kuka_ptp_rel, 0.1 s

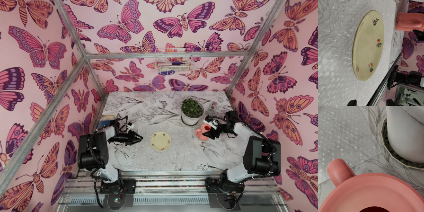R joints -12 89 51 -36 -42 -66, 318 -254 89, 34 62 -71, 87 -49 -1, 77. L joints 8 96 46 -43 62 3, 258 189 82, 11 -88 -45, 7 -45 89, 27. Camera -117 60 895, 63 0 -78, -1 -100 -1

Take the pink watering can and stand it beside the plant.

R: PTP_REL {A1 -0.05, A2 0.01, A3 -0.07, A4 -0.16, A5 -0.08, A6 -0.06}
R: GRIP(91.9)
L: PTP_REL {A1 -1.84, A2 -0.09, A3 -1.55, A4 5.34, A5 -0.13, A6 -4.13}
L: GRIP(26.2)
